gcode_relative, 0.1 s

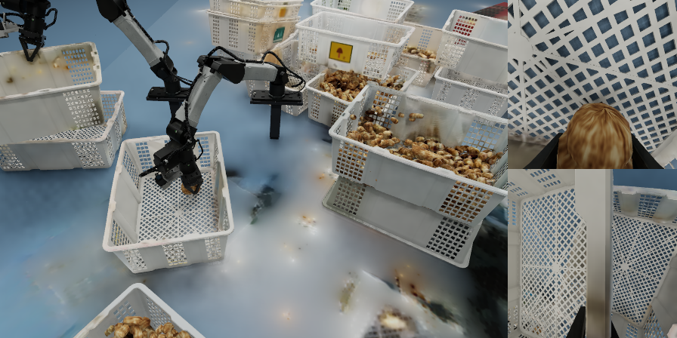R 106 -671 391, 51 -23 -83, -82 -41 -40, 13. L 370 -83 46, -3 2 -100, -88 -48 1, 59. Camera 1200 188 911, -73 -4 -68, -6 100 0

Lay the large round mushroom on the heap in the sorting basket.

T1 G91 G1 X0.0 Y0.0 Z0.0 A0.0 B0.0 C0.0 S0.0
T2 G91 G1 X0.8 Y1.0 Z23.0 A-0.2 B-0.2 C0.0 S57.4
